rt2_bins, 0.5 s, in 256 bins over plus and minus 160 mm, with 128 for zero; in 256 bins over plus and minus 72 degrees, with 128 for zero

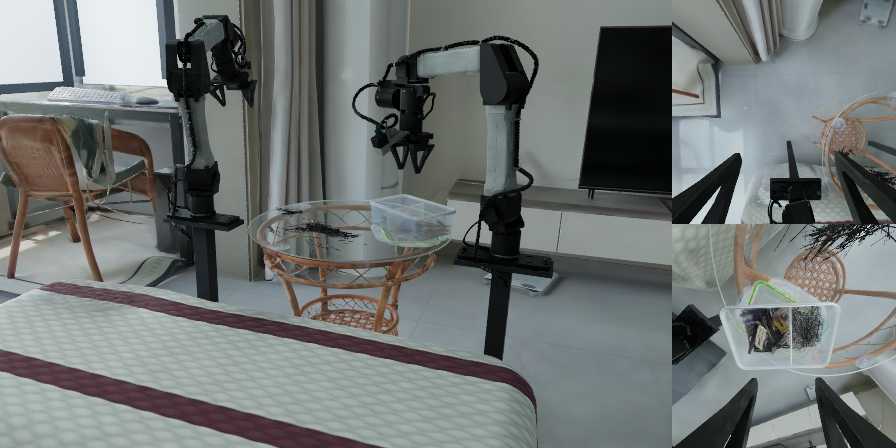R 127 -141 176, 1 -1 -100, 56 83 0, 59. L 273 446 300, 44 -1 -90, 1 -100 1, 94. Camera -1223 -476 447, 89 35 -29, 37 -93 1

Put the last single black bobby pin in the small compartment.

1 128 128 128 128 128 128 92 128 128 128 128 128 128 0
